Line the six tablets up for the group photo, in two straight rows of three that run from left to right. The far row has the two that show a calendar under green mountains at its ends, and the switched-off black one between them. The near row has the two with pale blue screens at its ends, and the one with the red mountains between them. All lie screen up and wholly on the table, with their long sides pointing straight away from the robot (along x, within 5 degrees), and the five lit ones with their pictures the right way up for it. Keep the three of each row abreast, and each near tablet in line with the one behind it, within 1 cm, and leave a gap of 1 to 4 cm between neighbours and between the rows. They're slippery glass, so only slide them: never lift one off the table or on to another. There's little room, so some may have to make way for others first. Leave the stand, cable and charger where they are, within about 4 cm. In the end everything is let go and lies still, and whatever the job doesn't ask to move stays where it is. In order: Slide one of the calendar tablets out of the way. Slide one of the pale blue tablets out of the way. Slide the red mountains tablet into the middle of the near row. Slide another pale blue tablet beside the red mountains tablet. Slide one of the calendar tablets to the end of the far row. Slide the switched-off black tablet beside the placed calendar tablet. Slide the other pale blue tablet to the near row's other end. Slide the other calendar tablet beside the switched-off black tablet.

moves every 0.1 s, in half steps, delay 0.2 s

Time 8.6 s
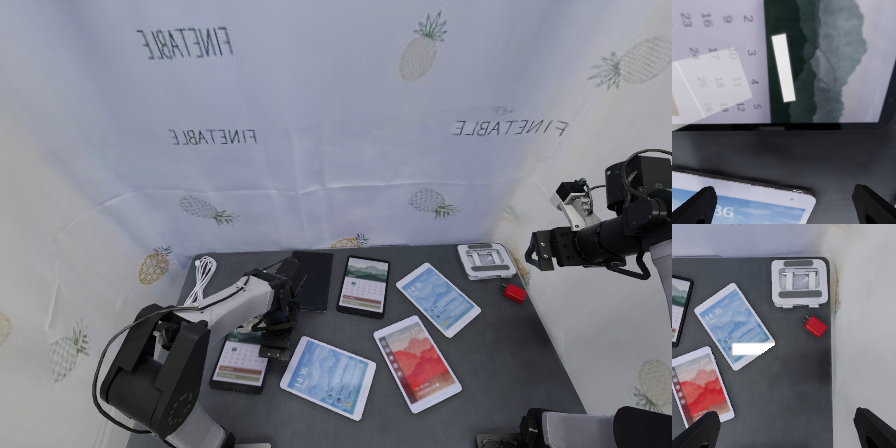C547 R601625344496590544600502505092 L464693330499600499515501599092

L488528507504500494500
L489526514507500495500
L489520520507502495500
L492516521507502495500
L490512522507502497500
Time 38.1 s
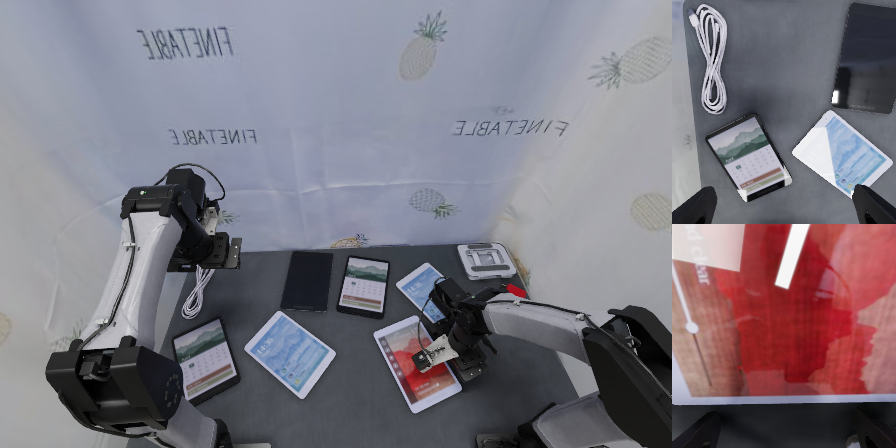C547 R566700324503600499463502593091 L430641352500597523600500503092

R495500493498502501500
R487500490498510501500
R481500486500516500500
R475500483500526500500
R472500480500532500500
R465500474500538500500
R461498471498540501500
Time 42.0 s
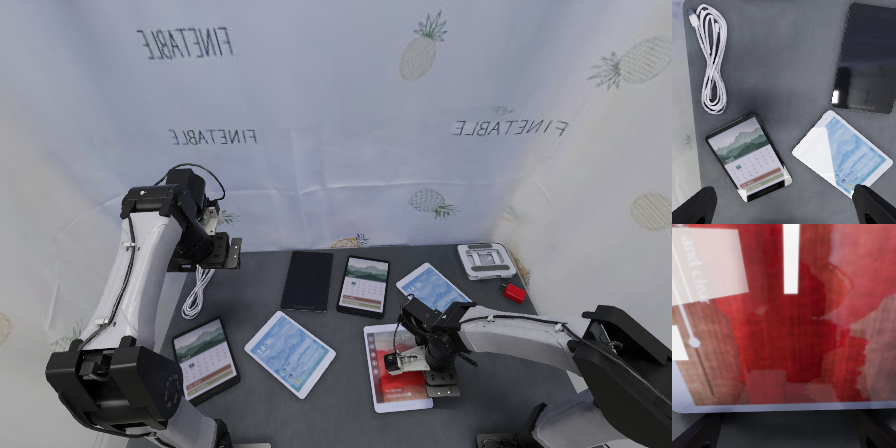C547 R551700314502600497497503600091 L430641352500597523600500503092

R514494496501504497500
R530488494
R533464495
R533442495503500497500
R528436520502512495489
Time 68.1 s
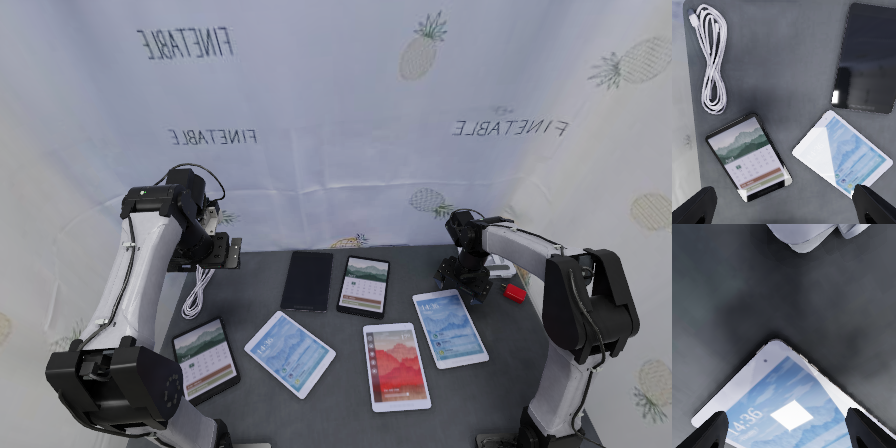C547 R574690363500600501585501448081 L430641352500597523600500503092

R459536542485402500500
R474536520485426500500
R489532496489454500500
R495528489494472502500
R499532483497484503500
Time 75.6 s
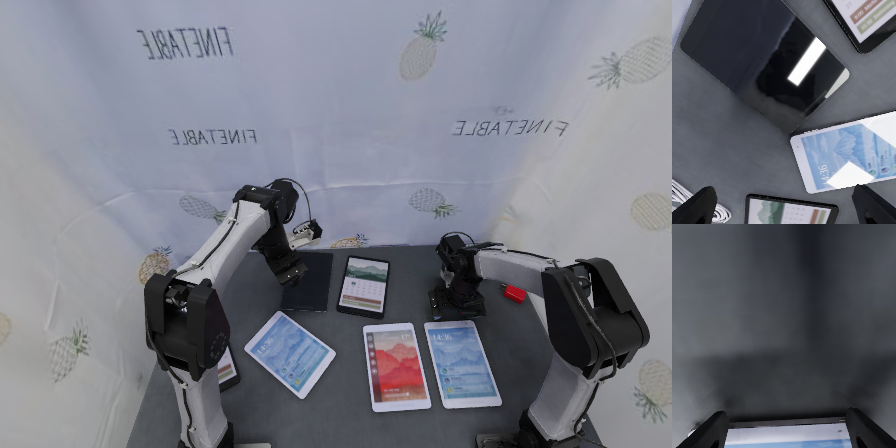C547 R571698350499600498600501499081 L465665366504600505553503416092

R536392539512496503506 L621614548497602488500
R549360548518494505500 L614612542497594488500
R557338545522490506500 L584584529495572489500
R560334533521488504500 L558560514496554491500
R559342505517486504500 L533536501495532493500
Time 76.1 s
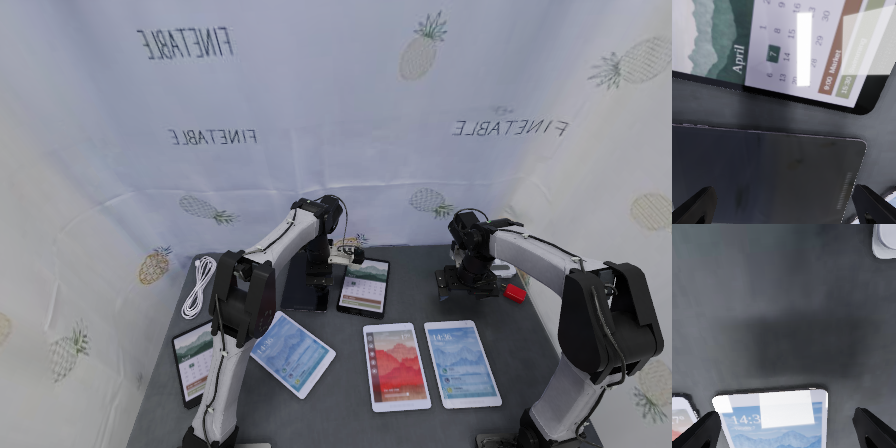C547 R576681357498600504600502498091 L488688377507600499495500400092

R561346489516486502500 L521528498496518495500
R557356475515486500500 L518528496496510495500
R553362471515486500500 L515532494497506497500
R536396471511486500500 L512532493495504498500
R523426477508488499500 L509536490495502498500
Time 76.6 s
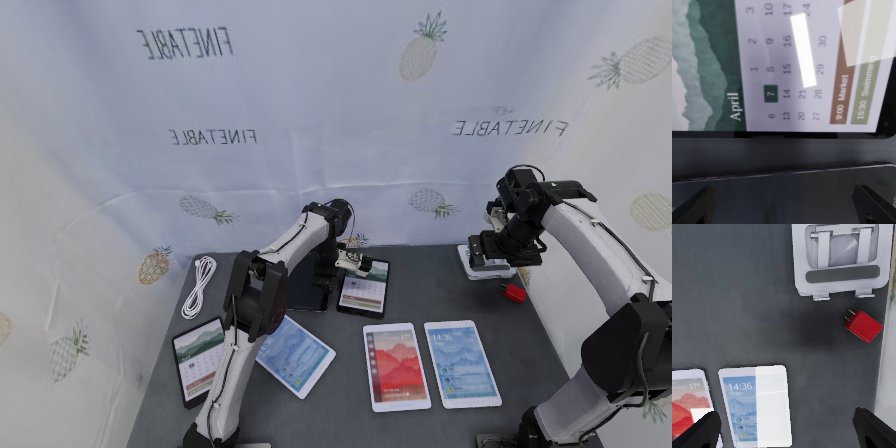C547 R588652359497598518600504500091 L492692379509600499479501402092

R511462486504490498500 L505534487493502499500
R506480499504492500500 L506534484491502500500
R507484510508494499500 L508528488493502499500
R507484517510496498500 L508526488493502499500
R507486517510496498500 L508528488493502499500
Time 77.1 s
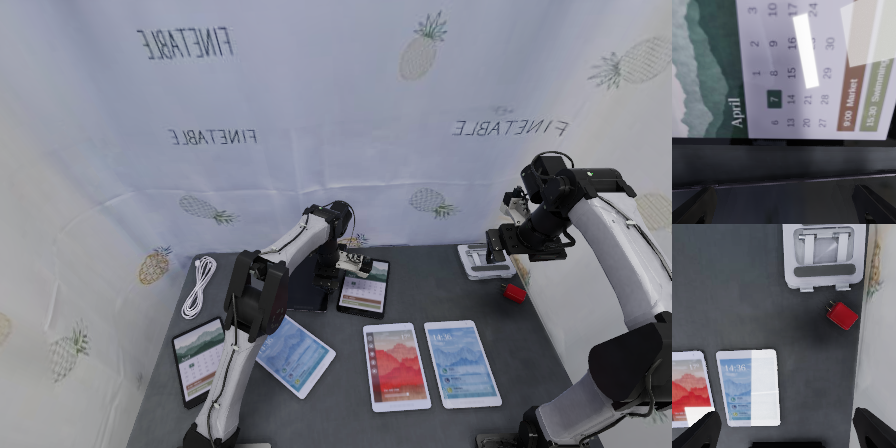C547 R591643355497598518600503503091 L493694380509600500479502402092

R508488518510496498500 L507528486491502500500
R508490518510498498500 L506528484491502500500
R507490517507496497500 L506528484491502500500
R507490517507496497500 L505528482491502500500
R507488517507496497500 L505528482491502500500
R509490516508498499500 L505528482491502500500
R509488516508498499500 L504524485491502500500
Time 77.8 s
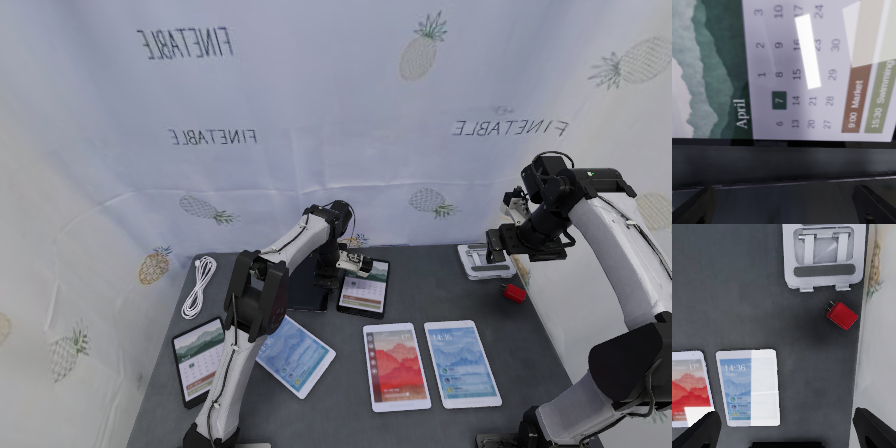C547 R592643355497598518600503503091 L493694380510600501479503402092

R507490517508498499500 L506524484491502500500
R507490517507496497500 L506524484491502500500
R507490517507496497500 L506524484491502500500
R507490517507496497500 L506524484491502500500
R509490516508498499500 L506524484491502500500
R509490516508498499500 L504524485491502500500
R507490517508498499500 L503520488494502501500
R507490517507498497500 L500512491
R507490517507498497500 L499506494
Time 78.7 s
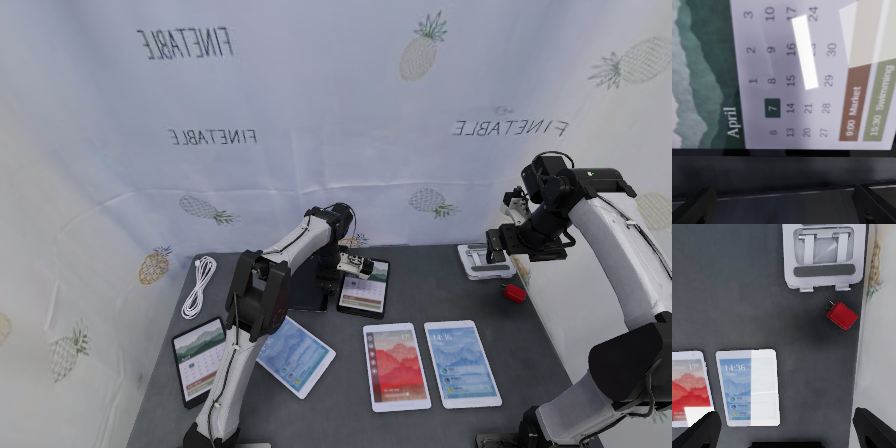C547 R592643355497598518600503503091 L494696379510600499478501402092

R507490517508498499500 L500504496
R506490515508496499500 L500504496
R507490517508496499500
R507490517508498499500
R507490517508498499500
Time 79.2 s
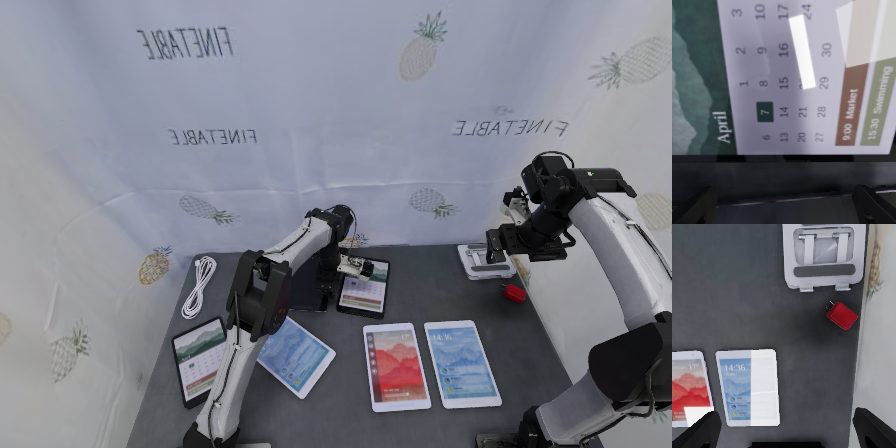C547 R592643355497598518600503503091 L494697378509600498478500402092

R507490517508498499500 L501506497
R507490517508498499500 L501510497
R507490517508498499500 L502510499
R507490517508498499500 L501508502
R506490515508498499500 L501506502
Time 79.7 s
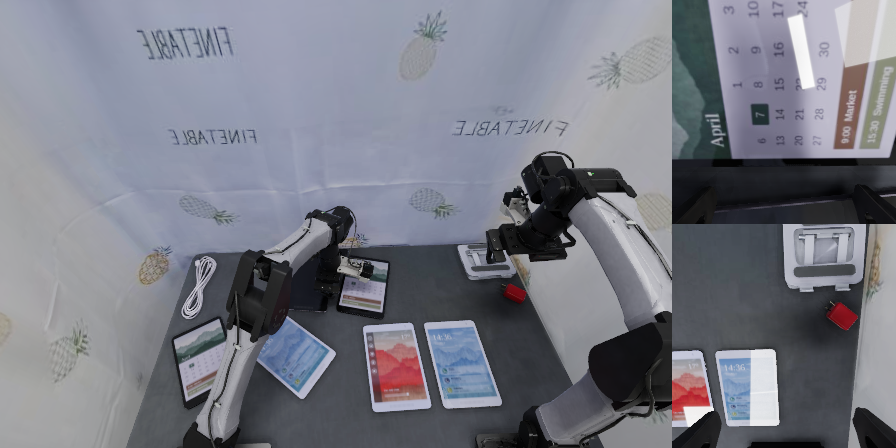C547 R592643355497598518600502503091 L493698378509600497478499402092

R504490514508498499500 L503506501
R501490513506500498500 L504502500
R500490511 L510498502499498498500
R501492508 L518498501499494498500
R501494506 L526498500501490497500
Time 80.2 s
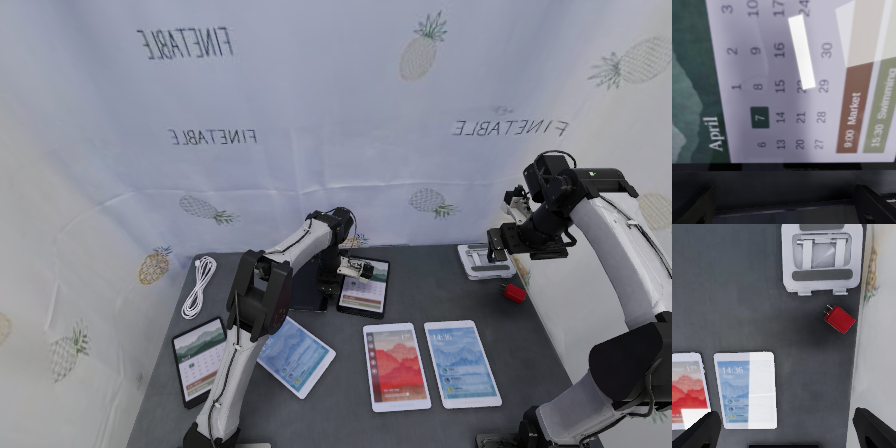C547 R592643356497598520600502504091 L494699378509600497478499402092

R501496506 L533496495502484499500
R499496507 L540494491502480499500
R499496507 L546494491502478499500
R501496506 L549494492504476498500
R501496506 L550496494504476498500
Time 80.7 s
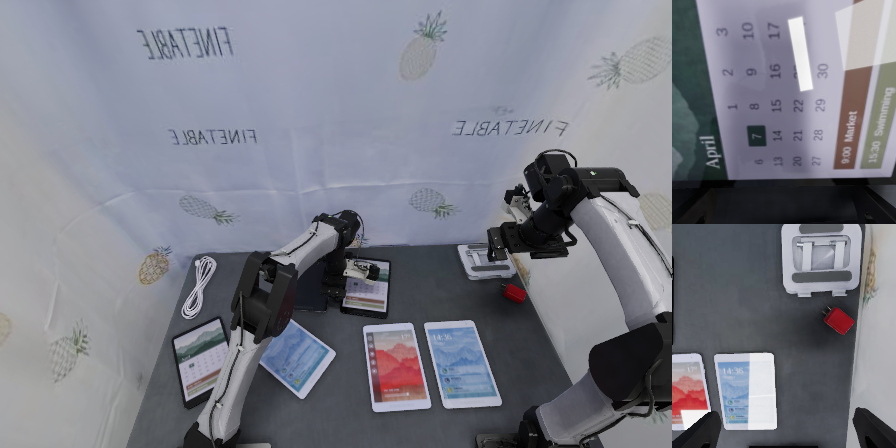C547 R592642356497598520600502504091 L498700376509600497483499402092

R501496506 L548498495504476498500
R501496506 L543498494502478499500
R499496507 L541500493500478500500
R501496506 L540500496500478500500
R501496506 L539500494498478501500
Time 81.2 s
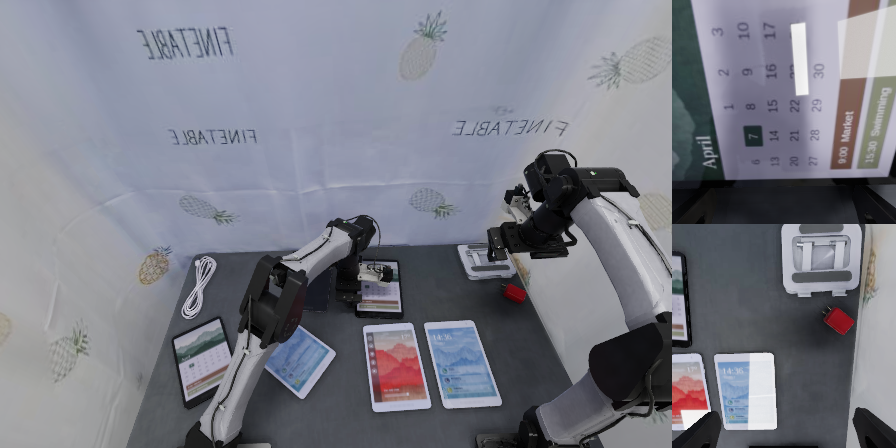C547 R592642356497598520600502504091 L506700372509600498493498400092

R501496506 L538500492498480501500
R501496506 L538500492498480501500
R501496506 L536502493498480501500
R501496506 L536502493498480501500
R499496507 L534502494499480503500
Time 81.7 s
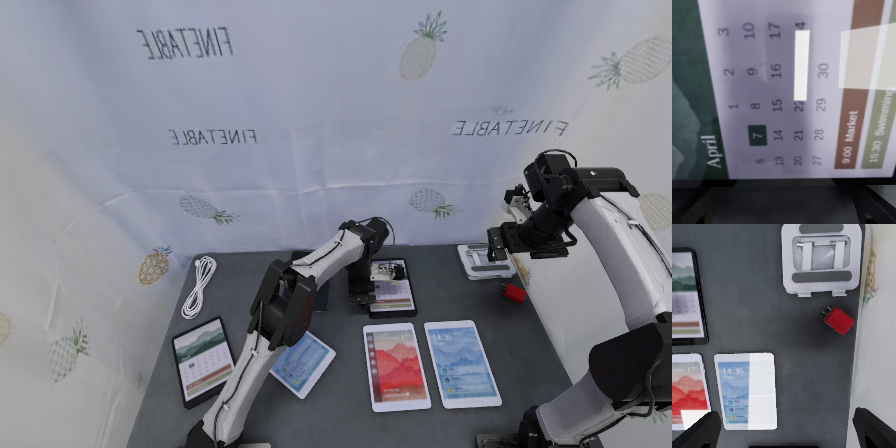C547 R592642356497598520600502504091 L514700371510600500503499400092

R501496506 L533502495499482503500
R501496506 L529502496499484503500
R502496506 L523502497499486503500
R501496506 L516502497499488503500
R501496506 L510502498499490503500
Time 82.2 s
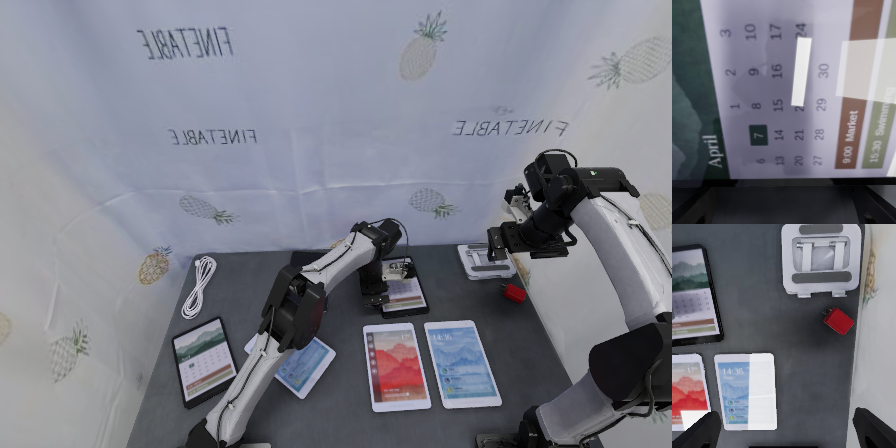C547 R592642356497598521600502504091 L520700371511599501510499401092

R500498504 L504502498499492503500
R502498504 L502502499499494503500
R502498504
R502498504
R500498504
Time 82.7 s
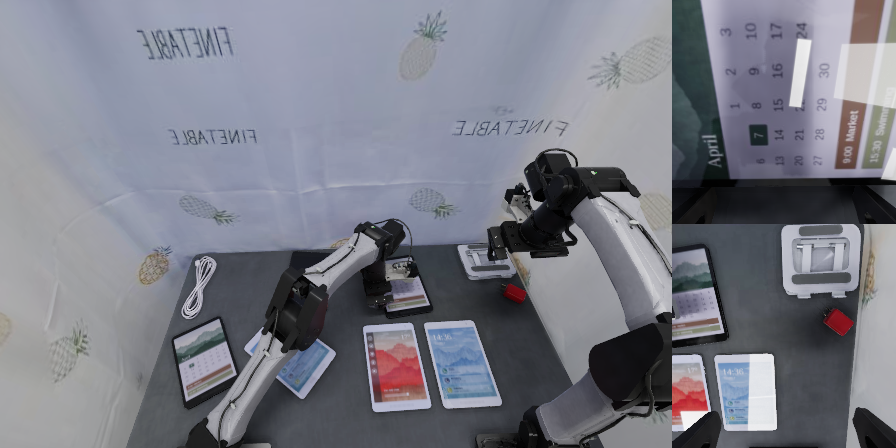C547 R592642356497598521600502504091 L522700370511599500514499401092

R502498504
R502498504
R502498504
R500498504
R500498504
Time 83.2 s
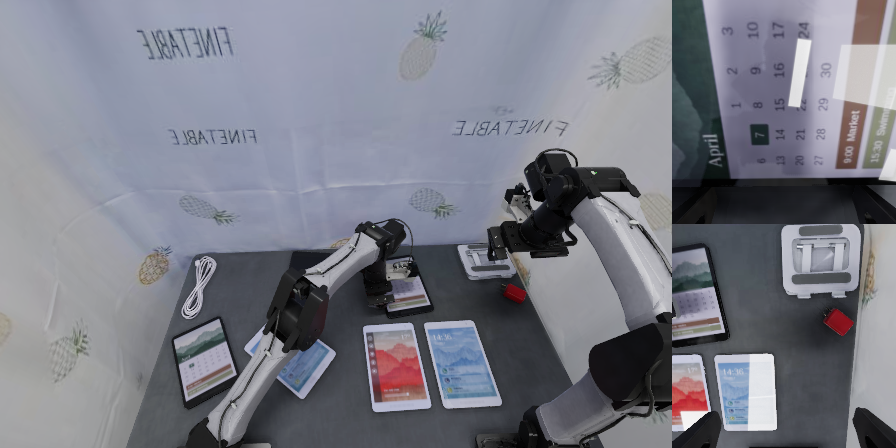C547 R592642356497598521600502504091 L523700370511599500515499401092

R502498504
R502500504
R502500504
R501494497500500500500 L502502499
R500490491501498502500 L504502500501498502500
R500488489 L509502500
R496488486 L512502502
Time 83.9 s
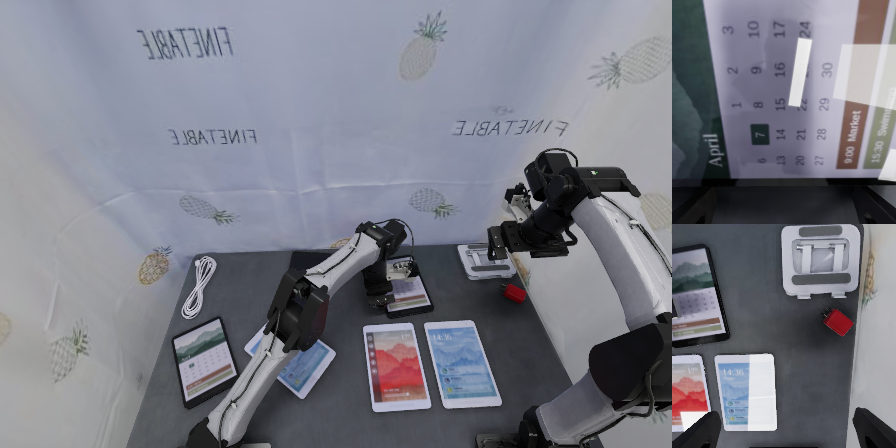C547 R592642356497598521600502504091 L523700370510599500516499401092

R498488486 L512500503500496500500
R498488486 L511500504
R498490486 L508502503
R498490486 L503502501
R498488486 L493488505503500497500
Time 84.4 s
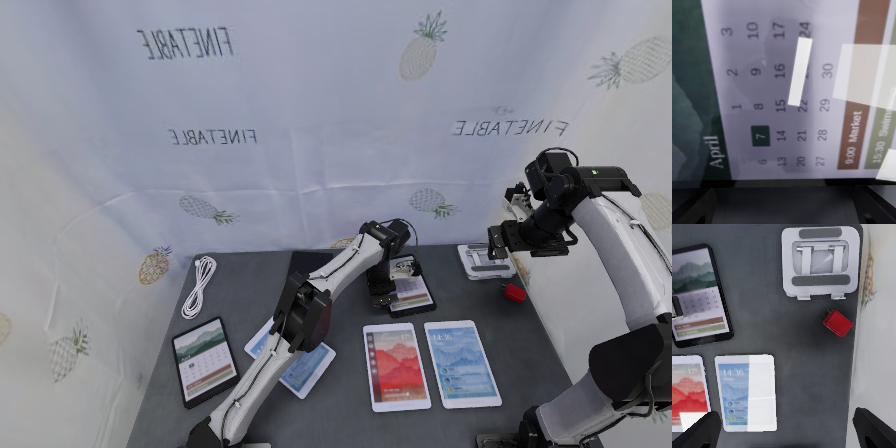C547 R592641357497598522600502504091 L524700370509600500517499402092

R498488486 L485474506506502493500
R498490486 L480450504504502494500
R498490486 L478426505505502496500
R498490486 L460410518505490496500
R497490484 L433396527506478498500
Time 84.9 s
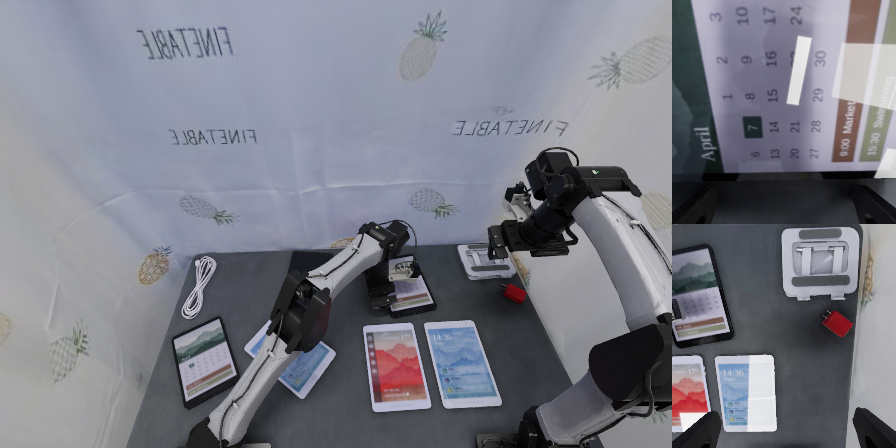C547 R592641357497598522600502504091 L523699369509600500518498402092

R479502492494482496500 L383370542507458497500
R461514500489466490500 L341344556511440495500
R418536518488436481500 L316330549513428494500
R384560533485412476500 L312332540515426494500
R368586538483400475500 L318350513513426494500
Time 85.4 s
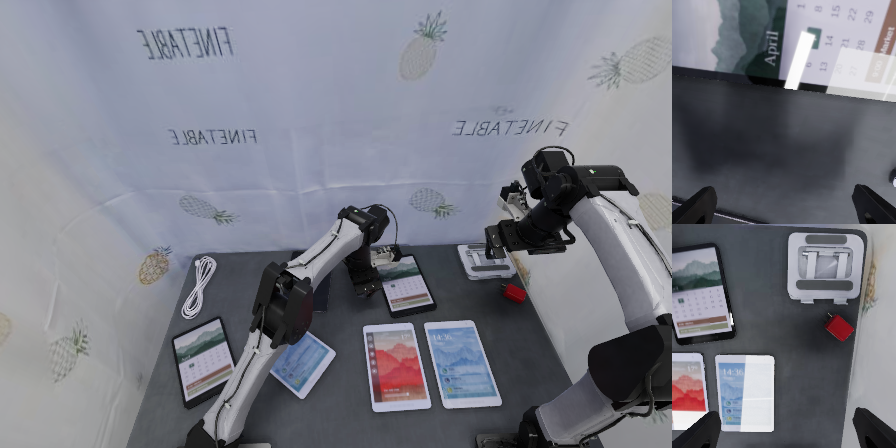C547 R589641358497597522599500513091 L507687374508600501537497407092

R368592542487398475500 L323366494512428497500
R369596544491400480500 L327378473512428497500
R367598545492400482500 L327380464514428496500
R361608541490400487500 L332384449514428496500
R359614537487400490500 L337390440515426495500
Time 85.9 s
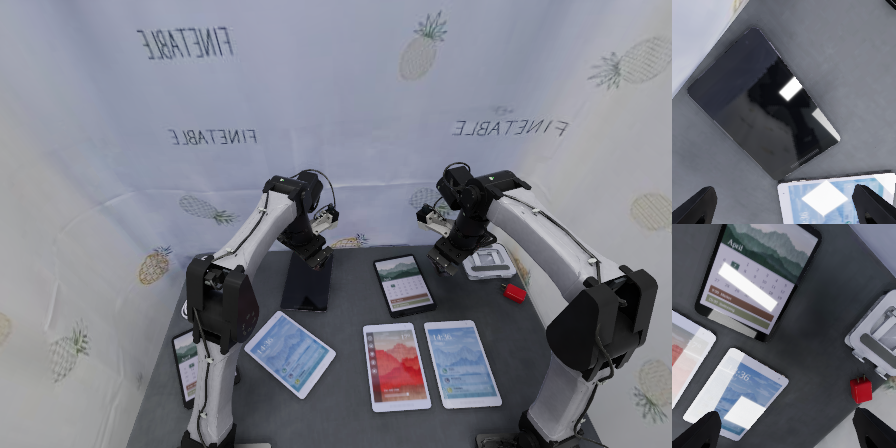C547 R565655363500599511576493565091 L476666376509599508572500431092

R359624531486402493500 L346404421514426498500
R357628527485404496500 L354412409513426499500
R368628513481410497500 L371424403513432499500
R380626500477414497500 L384434404513434499500
R417598486477434497500 L416450421511450500500
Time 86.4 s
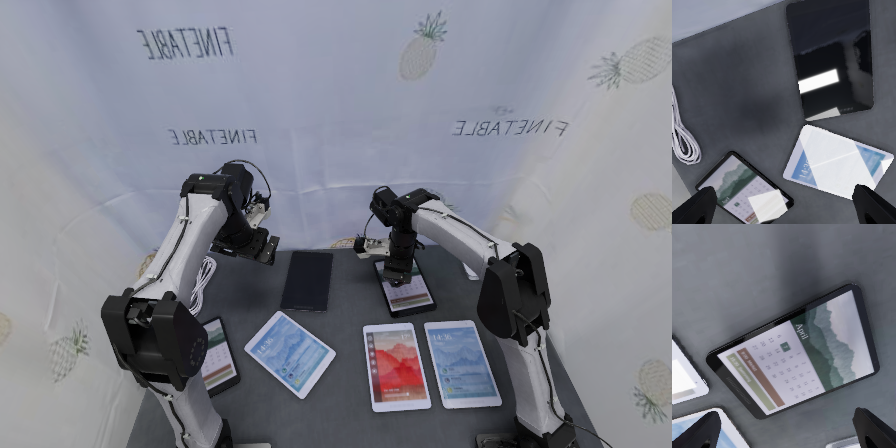C547 R534679373502600505517495598091 L443649363505598517597500475092

R449572474476452495500 L442462442510464502500
R492546471479472496500 L469474468510480502500
R515534478484486498500 L479482481508488503500
R525540476486492497500 L482482488508492503500
R525542476488496497500 L483480492510494502500
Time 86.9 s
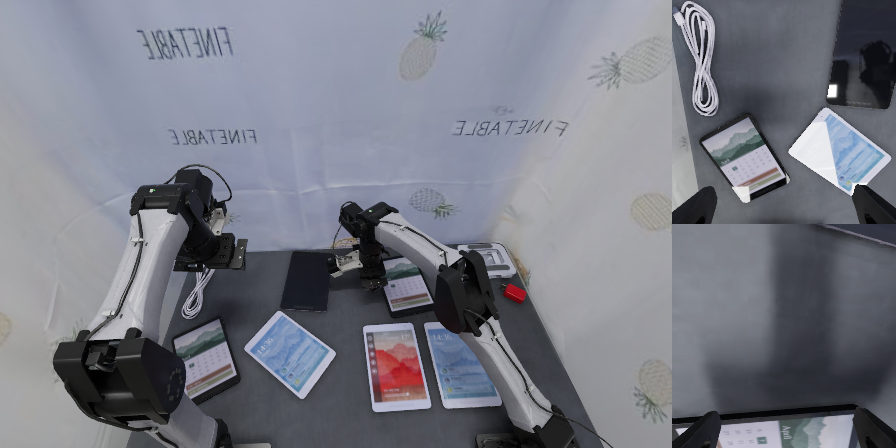C547 R519693377501600502484498599091 L432643352501598520600499500092

R519524489492498501500 L485480496510496502500
R512508497 L486480497510496502500
R512500497500500504500 L486480497510496502500
R513502490 L486480497510496502500
R514502487 L486480497510496502500
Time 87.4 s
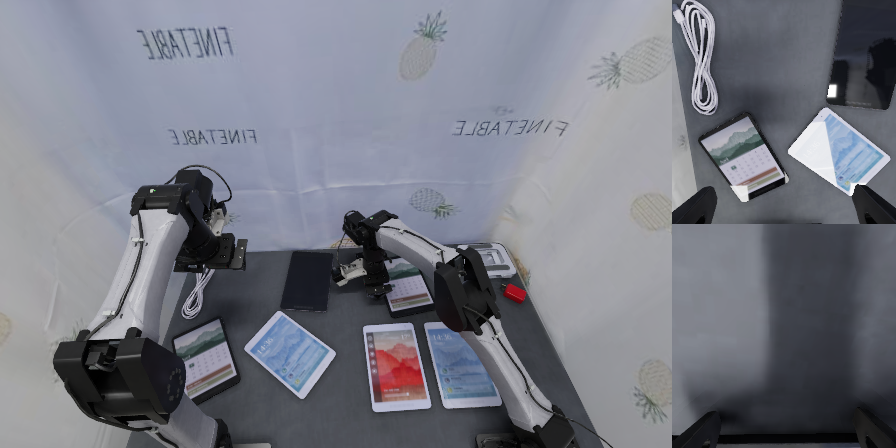C547 R522700376503600499482502598091 L432643352501598520600498501092

R515502485 L486480497510496502500
R517502484493500499500 L486480497510498502500
R518504481493500499500 L490482498510498502500
R517504479493500499500 L494484496507500501500
R519504479493500499500 L497488497
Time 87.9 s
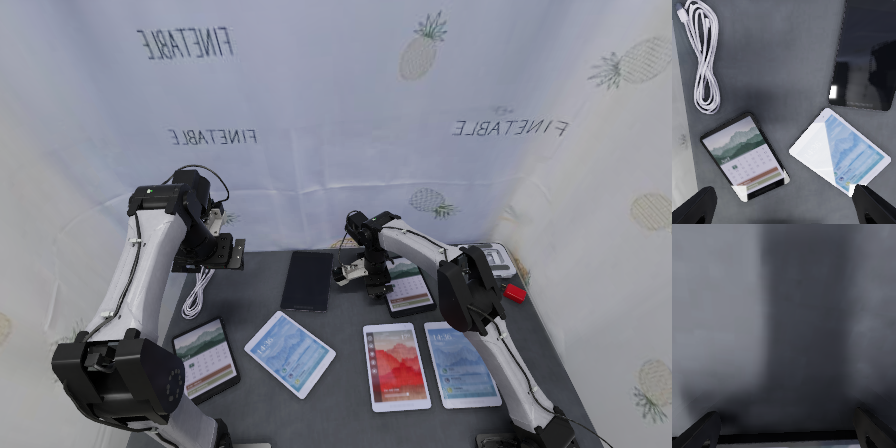C547 R522700376502600500482500598091 L431643352501598520600498502092

R517504479492500497500 L497492497
R517504479492500497500 L497492497
R515504480492500497500 L497492497
R515504480492500497500 L497492497
R515504480491500495500 L497492497
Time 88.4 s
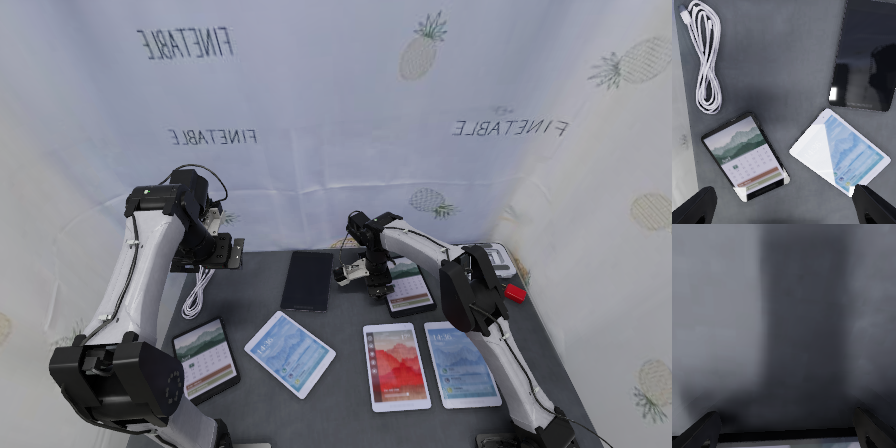C547 R523700376501600501482499598091 L431642352501598521600498502092

R515504480491500495500 L497492499
R515504480492500497500 L497494499
R515504480492500497500
R515504480491500495500
R515504480491500495500
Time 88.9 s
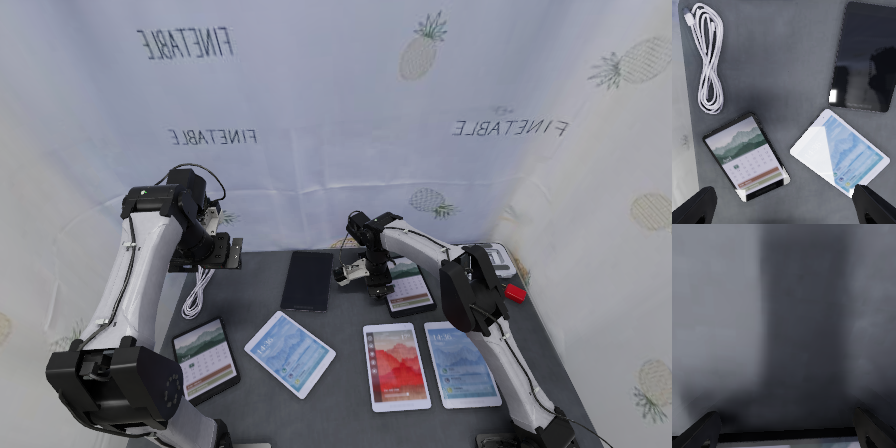C547 R523700376501600501482499598091 L430641351501597523600499502092

R515504480491500495500
R515504480491500495500
R515504480491500495500
R511502486494500496500
R508502492497500497500
R507502491
R507502491
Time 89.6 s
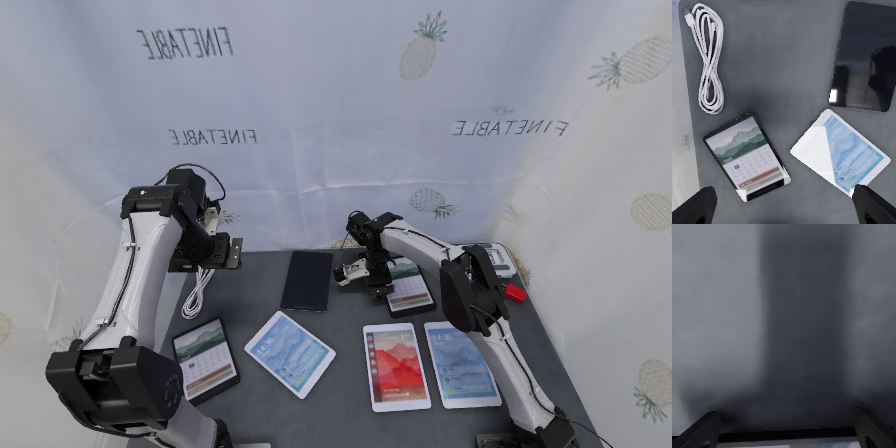C547 R523700376501600501482499598091 L430641351501597523600499502092

R508502492
R507502491
R508502492
R507502491
R509502490
R509502490495500498500
R510502487495500498500
R511504486494500496500
R513504484492500497500
R513504484492500497500
R514504483492500497500
R515504480491500495500
R515504480492500497500
R514504481492500497500
R514504481492500497500
R511504484492498497500
R511504484492498497500
R509504485492498497500
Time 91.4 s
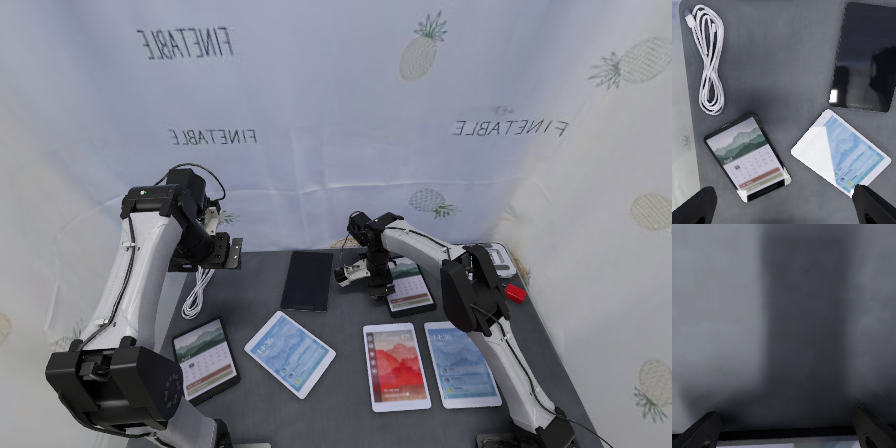C547 R523700375501600501482500598091 L430641352501597523600499502092

R509504485492500497500
R509504485492500497500
R509504485493500499500
R507504486495500498500
R507504486495500498500
R507502486495500498500
R507504486495500498500
R507504486495500498500
R507502486495500498500
R507502486495500498500
R507504486495500498500
R507504486495500498500
R507506497
R507508506497500499500
R504508505
R503508503
R504508500
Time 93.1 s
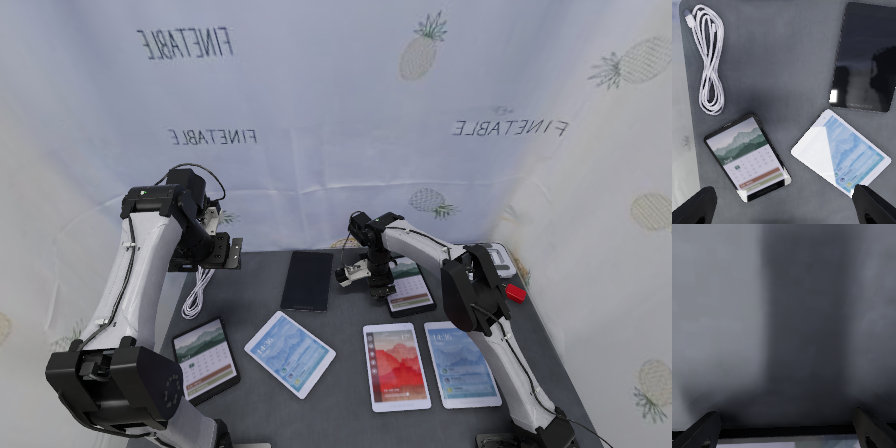C547 R524700375502600500482500598091 L430641352501597523600499502092

R508506499
R515506500
R522504501497502499500
R532504504497504499500
R540504507497506499500
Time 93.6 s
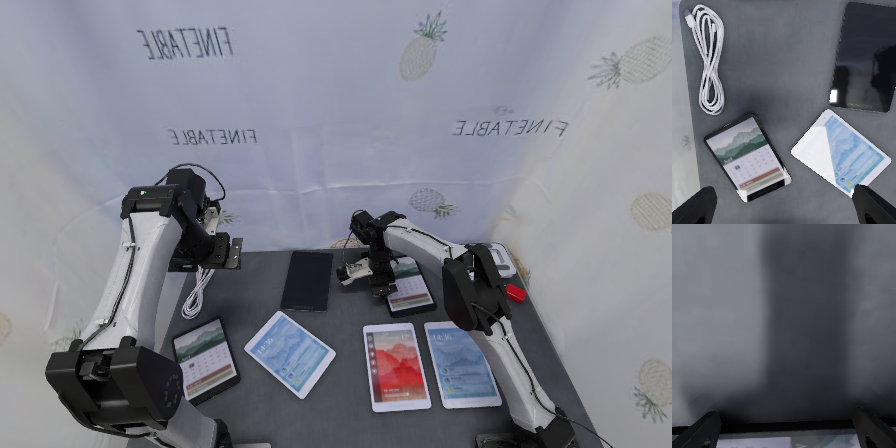C547 R525700376501600500482500598091 L430641352501597523600499502092

R545504509497508499500
R547504508499508498500
R540502507499508498500
R533502505498508496500
R525502502498506496500
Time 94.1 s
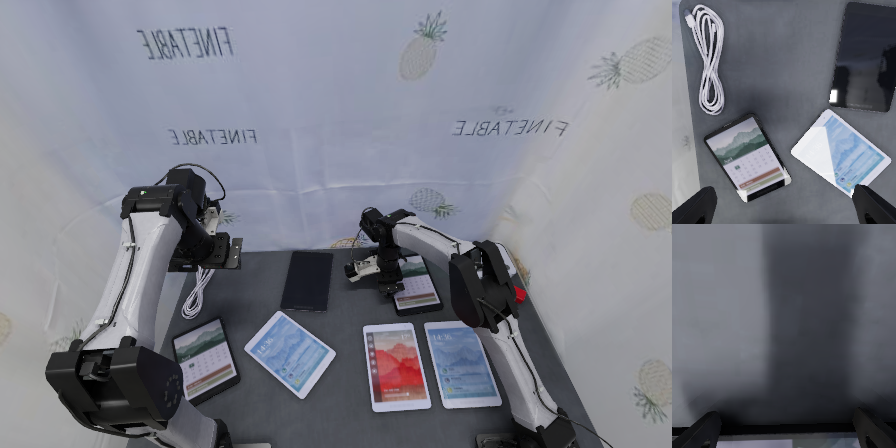C547 R531700377500600499486501599091 L430641352501597523600499502092

R520502500499506498500
R516502497
R514504498
R514504498
R514504498
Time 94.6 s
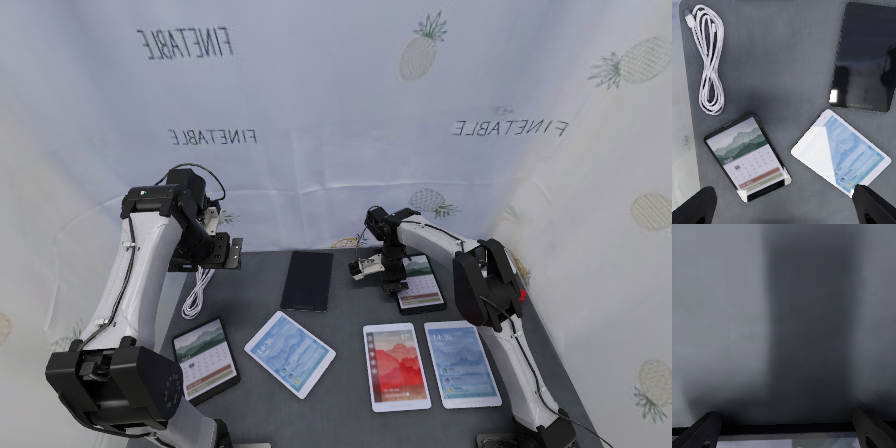C547 R533700378500600499488501599091 L430641352501597523600499502092

R514504498
R514504498
R514504498
R512504497
R507504497
R506502498
R503502497
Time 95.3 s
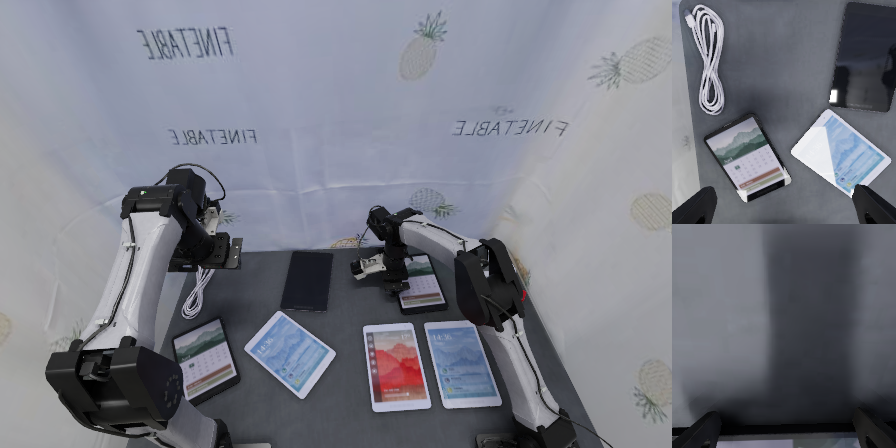C547 R534700378500600499489501599091 L430641352501597523600499502092

R503502497
R503502497
R503502497
R503502497
R503502497
R503502497
R503502497
R503502497
R506502498
R510502498
R517502499
R522502501
R528502505498502496500
R532502508
R540502507497502499500
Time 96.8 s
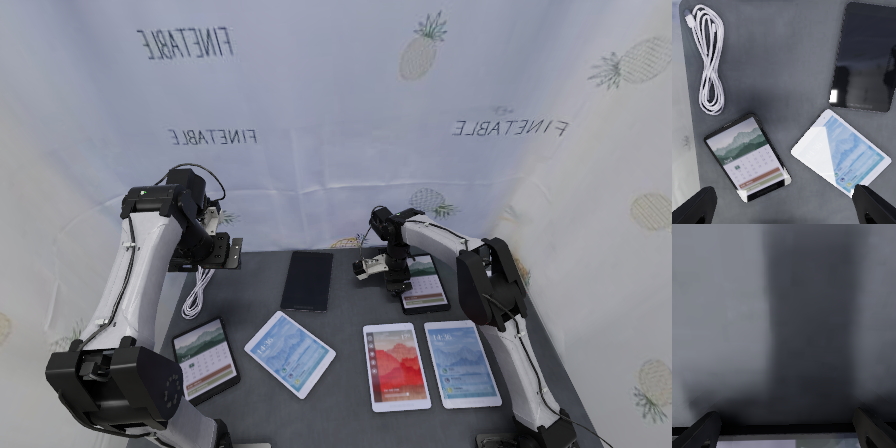C547 R537700378501600499491501600091 L430641352501597523600499502092

R546502506497502499500
R544502505497502499500
R537502506498502501500
R528502503
R519502503498500501500
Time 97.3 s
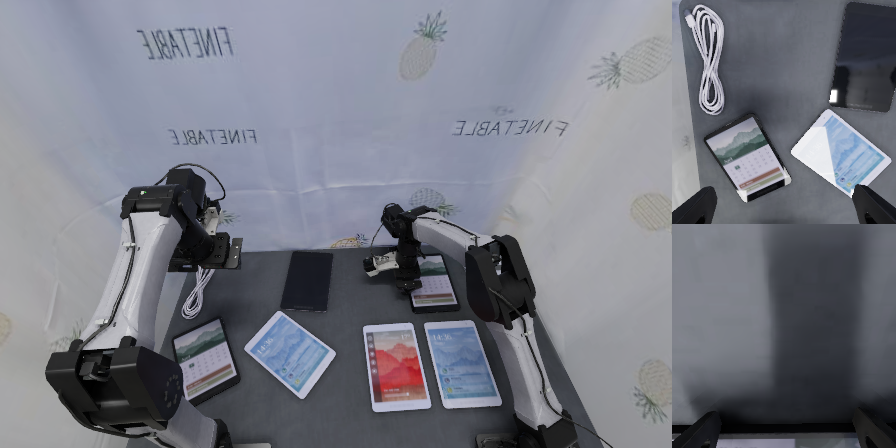C547 R544700380502600498496502600091 L430641352501597523600499502092

R513502501
R511502500498500501500
R506502498
R504502498
hold
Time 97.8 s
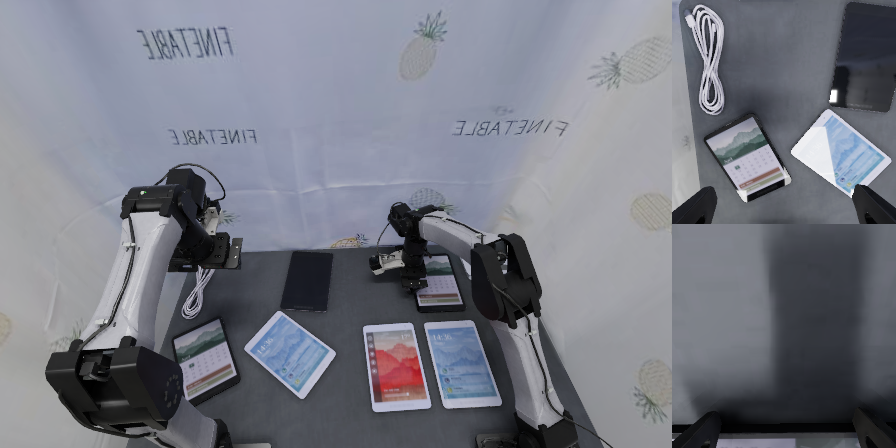C547 R548700380502600498498502600091 L430641352501597523600499502092

hold
hold
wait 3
R498502496
R497502497
R498502496
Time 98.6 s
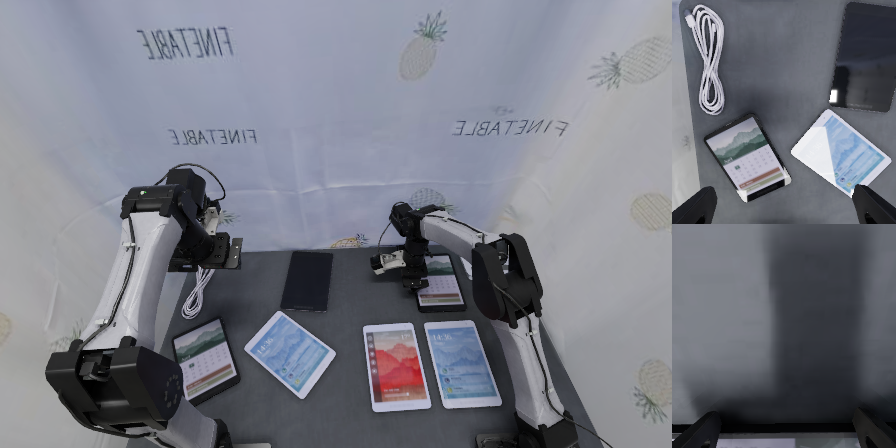C547 R549700380502600498498502600091 L430641352501597523600499502092

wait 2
R499502498497496499500 L510512513497522503500
R502502499498494501500 L517522525494544507500
R504502498498492501500 L532562549490584511500
R504502498498492501500 L546600571484616513500
L557634586486640513500
L560650587487652510500
R491500495497500499500 L560662583493656503500
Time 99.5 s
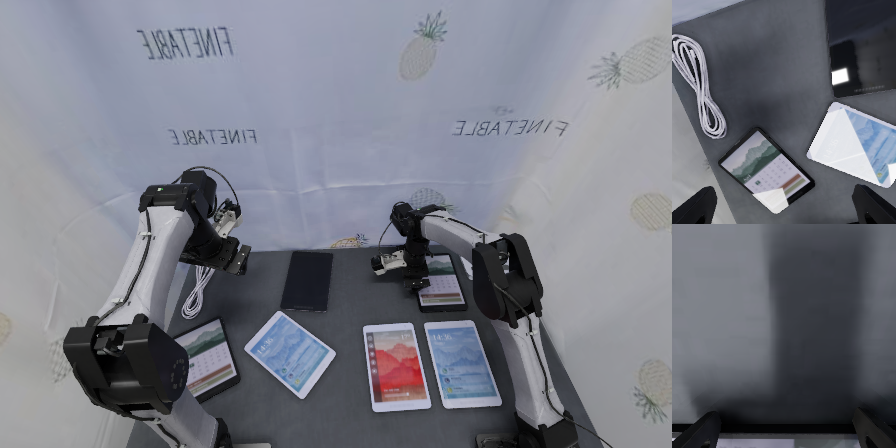C547 R549700380502600497495503600091 L432650358502599516594504466092

R481498491495500498500 L563670584496656500500
R476474491 L564668583500650496500
R473450492 L565662585503644492500
R496436495500518500500 L555622567505612491500
R519432489501534502500 L548580555507584491500
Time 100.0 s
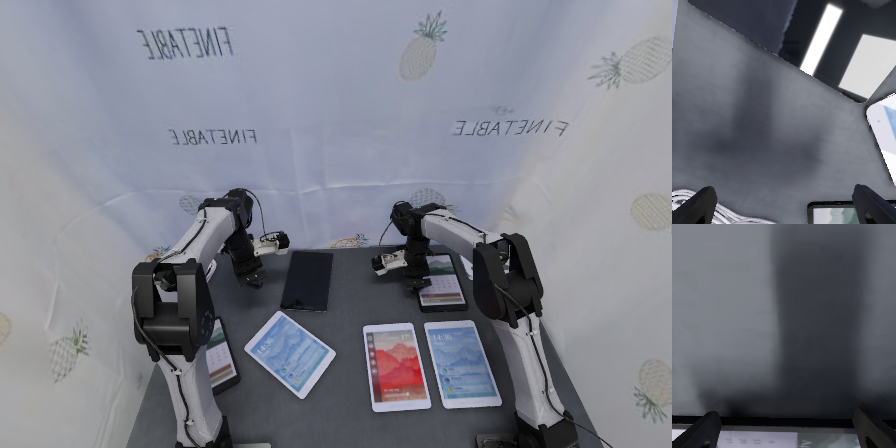C547 R549698380503600496494504600091 L440681375506600505532502405092

R557406480502564504500 L545548528504552489500
R583364481509588507500 L547544508500530491500
R600338479517606510500 L546546495494516492500
R600338470518614512500 L545550489491510493500
R591358449515614513500 L540546487489508494500
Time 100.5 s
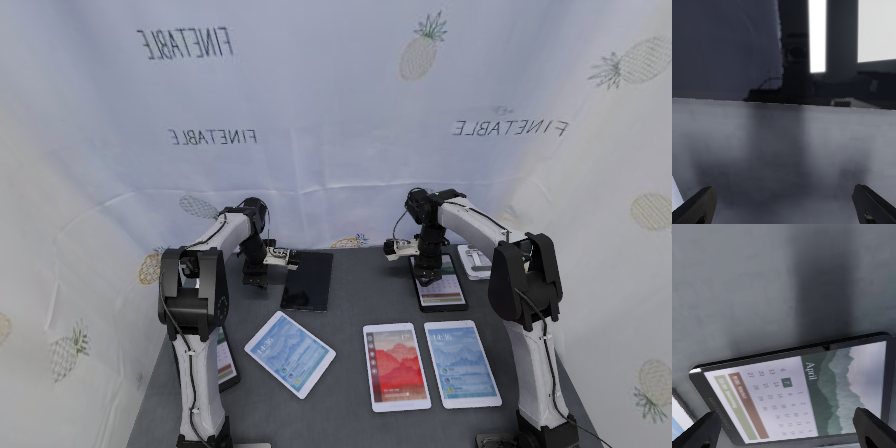C547 R560684378501600497523503597091 L445693384508599506493507400092

R584376442511614515500 L535542485487506495500
R578390429512614517500 L530538485485504496500
R575392426512614519500 L529536485485504496500
R564400422515610520500 L528532490485504496500
R554408424515604520500 L529526492485504496500
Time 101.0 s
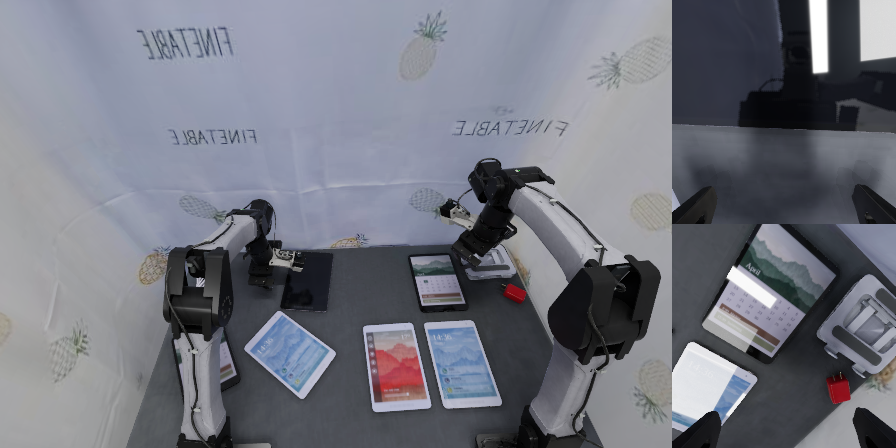C547 R582657368498600509581496559091 L448696384508599506491507401092

R529434442512580517500 L529524492483504496500
R514456461508558514500 L527524486481502497500
R498476494508532509500 L526526480479502496500
R494486516511518506500 L524526474479502496500
R490488522513510505500 L523526473479502496500
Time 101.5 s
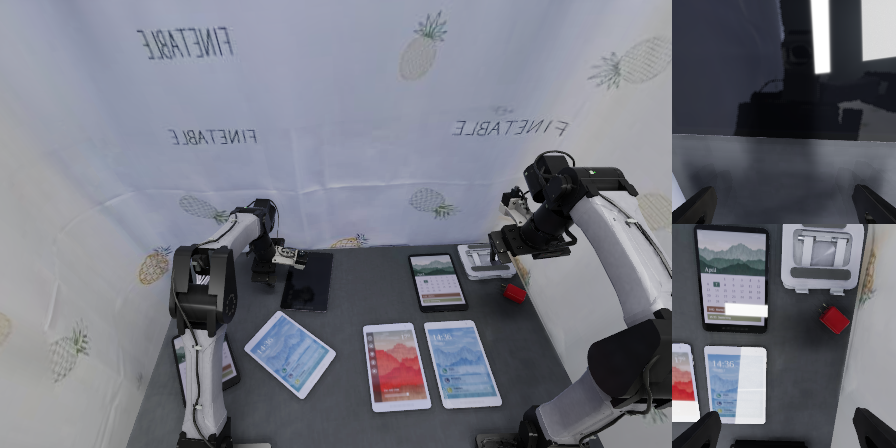C547 R594643355499598517599499512091 L449696387509599507490508401092

R490488522512506503500 L522524471481502497500
R491486519511504504500 L523524473481502497500
R491486519512504503500 L520526472481502497500
R489486520512504503500 L520524472481502497500
R489484520512504503500 L519524474481500497500
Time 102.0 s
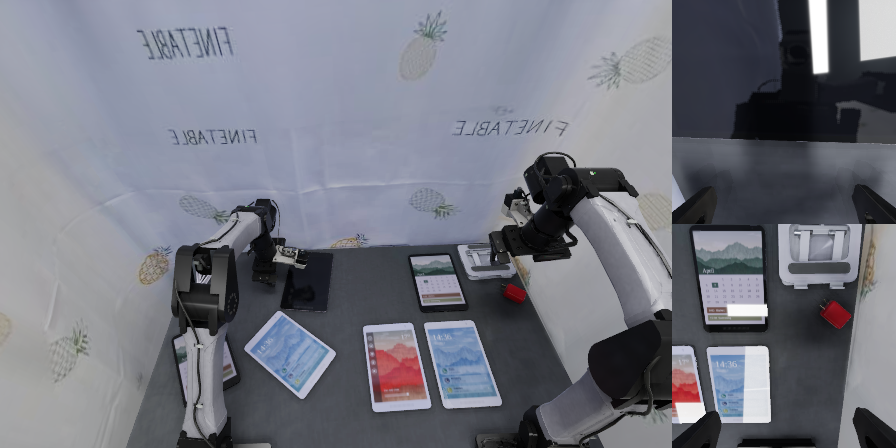C547 R594643354499599516600500506091 L449696388509599506489507401092

R489484520512504503500 L519524474481500497500
R489484520512504503500 L519526474483502496500
R489484520512504503500 L519526472481502497500
R489484520512504503500 L520528472481502497500
R492484521512504503500 L520526472481502497500
R495486518512502503500 L519526472481502497500
R494486516510500502500 L519526472481502497500
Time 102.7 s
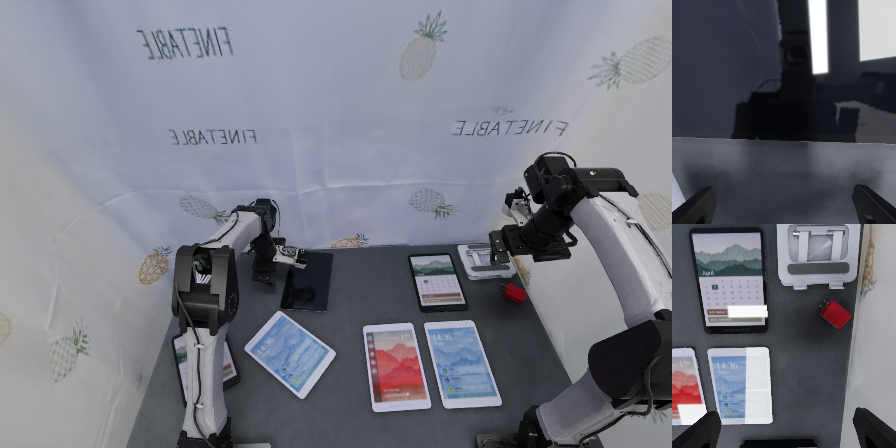C547 R594643355499599517600500504091 L449696388509599506490507401092

R494488511508500503500 L519526472481502497500
R495488509507500501500 L519526474483502496500
R495488509507500501500 L519526474483502496500
R495488509507498501500 L517522475483502496500
R495488509507498501500 L516516478485500496500
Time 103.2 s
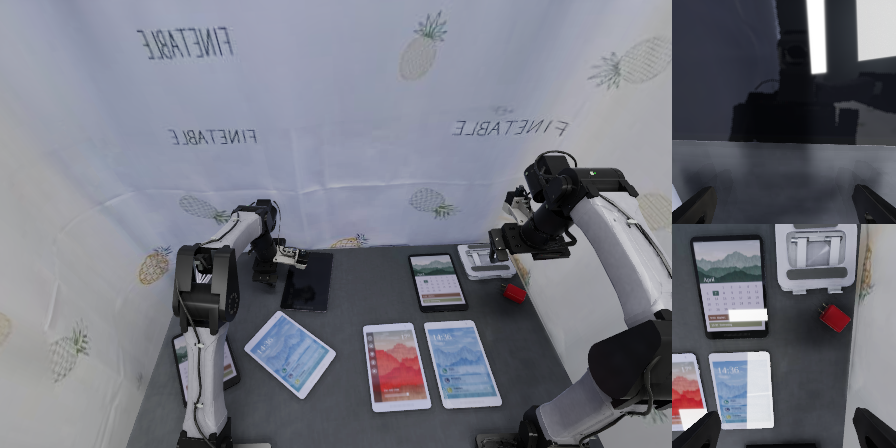C547 R594643356499598519600500503091 L450697388508600505490506401092

R495488509507498501500 L516516478488500497500
R495488509507498501500 L516516478488500497500
R495488509507498501500 L516516478488500497500
R495488509507498501500 L515516478488500497500
R494488507505498502500 L515516478488500497500
R493488505 L515516478488502497500
